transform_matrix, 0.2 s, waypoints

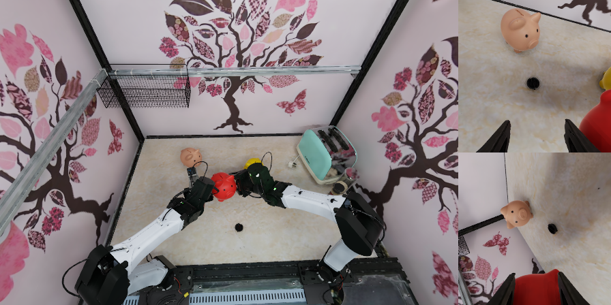R 344 37 153, 58 62 -52, -52 -21 -83, 47. L 306 178 153, 77 2 -64, 17 -97 16, 58. Camera -116 76 895, 64 -3 -77, -4 -100 1
right matrix: 0.625 -0.519 0.583 0.344 -0.754 -0.209 0.622 0.037 -0.201 -0.829 -0.522 0.153; gripper: 0.047
left matrix: 0.615 0.165 0.771 0.306 0.231 -0.973 0.025 0.178 0.754 0.163 -0.636 0.153; gripper: 0.058

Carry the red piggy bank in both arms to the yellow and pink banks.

right matrix: 0.626 -0.656 0.422 0.324 -0.713 -0.262 0.650 0.051 -0.316 -0.708 -0.632 0.155
left matrix: 0.761 0.095 0.641 0.301 0.273 -0.944 -0.183 0.140 0.588 0.314 -0.745 0.155; gripper: 0.059
